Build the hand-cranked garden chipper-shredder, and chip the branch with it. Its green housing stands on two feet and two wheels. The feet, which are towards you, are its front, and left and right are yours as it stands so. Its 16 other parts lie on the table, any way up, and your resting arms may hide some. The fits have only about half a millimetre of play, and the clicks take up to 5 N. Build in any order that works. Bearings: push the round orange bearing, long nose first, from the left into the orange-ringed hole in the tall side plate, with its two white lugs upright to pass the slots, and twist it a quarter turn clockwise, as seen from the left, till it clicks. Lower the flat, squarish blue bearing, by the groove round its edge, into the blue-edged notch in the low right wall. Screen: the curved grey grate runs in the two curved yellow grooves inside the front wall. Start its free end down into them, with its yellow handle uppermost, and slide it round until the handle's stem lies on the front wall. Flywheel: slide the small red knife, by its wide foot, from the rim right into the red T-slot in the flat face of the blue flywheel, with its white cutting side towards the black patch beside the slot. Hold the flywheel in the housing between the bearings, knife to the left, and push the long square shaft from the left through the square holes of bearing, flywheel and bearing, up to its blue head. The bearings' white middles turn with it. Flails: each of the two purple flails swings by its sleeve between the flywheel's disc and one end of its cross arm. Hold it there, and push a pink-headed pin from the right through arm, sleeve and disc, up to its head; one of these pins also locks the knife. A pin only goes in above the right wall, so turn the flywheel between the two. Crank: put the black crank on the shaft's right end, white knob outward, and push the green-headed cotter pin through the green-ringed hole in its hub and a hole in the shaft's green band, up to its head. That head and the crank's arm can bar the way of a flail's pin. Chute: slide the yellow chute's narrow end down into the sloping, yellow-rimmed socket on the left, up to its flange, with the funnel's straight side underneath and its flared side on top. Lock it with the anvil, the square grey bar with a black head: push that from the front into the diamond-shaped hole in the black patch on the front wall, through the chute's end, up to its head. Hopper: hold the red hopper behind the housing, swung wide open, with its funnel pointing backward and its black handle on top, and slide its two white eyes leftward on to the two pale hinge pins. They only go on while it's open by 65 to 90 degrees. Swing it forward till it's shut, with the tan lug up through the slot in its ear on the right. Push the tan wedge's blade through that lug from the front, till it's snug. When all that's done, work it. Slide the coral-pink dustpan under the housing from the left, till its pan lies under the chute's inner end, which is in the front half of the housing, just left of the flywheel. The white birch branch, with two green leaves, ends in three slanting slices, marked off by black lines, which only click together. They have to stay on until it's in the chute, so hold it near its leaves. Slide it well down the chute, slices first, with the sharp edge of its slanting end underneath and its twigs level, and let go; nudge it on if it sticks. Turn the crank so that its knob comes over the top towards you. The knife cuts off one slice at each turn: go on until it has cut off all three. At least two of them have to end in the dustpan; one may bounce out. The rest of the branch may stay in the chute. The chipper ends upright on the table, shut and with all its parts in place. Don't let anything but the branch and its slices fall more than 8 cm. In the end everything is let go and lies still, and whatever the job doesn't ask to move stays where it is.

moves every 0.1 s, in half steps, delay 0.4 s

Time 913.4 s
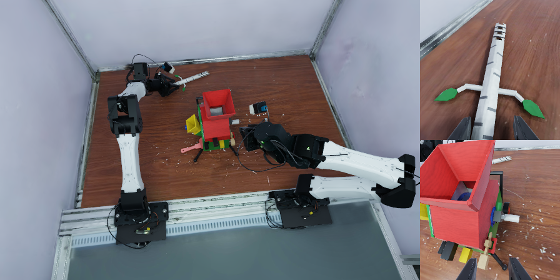C563 R530681355458553574591522535028 L460732450573549548555501417038

L504508518500494502500
L505510516498494502500
L501506512498494502500
L497502512498494504500
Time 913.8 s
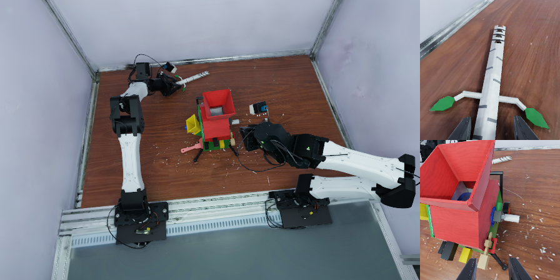C563 R530681355458553574591522535028 L462733451573548548555500416038

L491500509498492504500
L491500507498492504500
L491504505498492504500
L491504505498494504500
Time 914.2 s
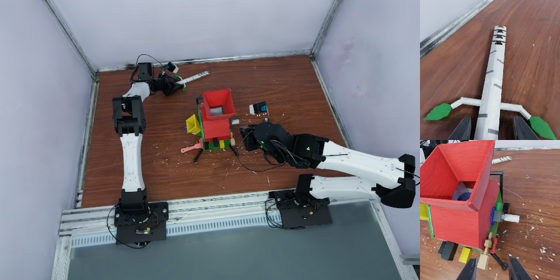C563 R530681355458553574591522535028 L464734452574548548554500416038

L494502503498494502500
L496500502
hold
hold
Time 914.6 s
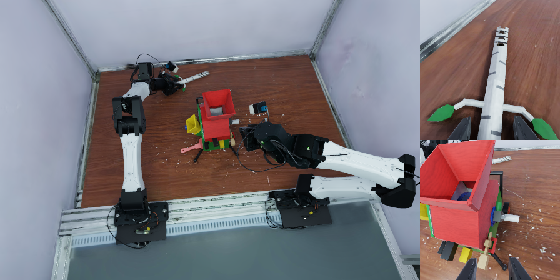C563 R530681355458553574591522535028 L464734453573548549555500417038

hold
L498500498500500500462
L498500498498500500462
L498500498498500502482
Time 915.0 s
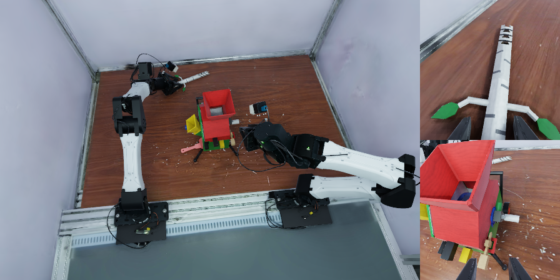C563 R530681355458553574591522535028 L463734453572549550557500418038

L498500498498500502482
L498500498498500502482
hold
hold
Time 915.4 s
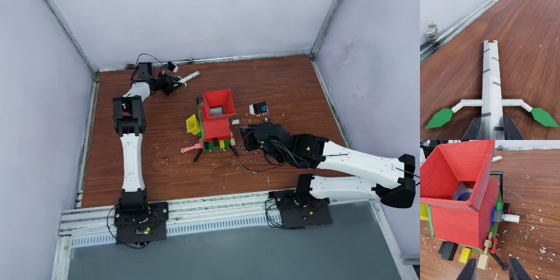C563 R530681355458553574591522535028 L463734453572548550557501418019

hold
hold
hold
hold
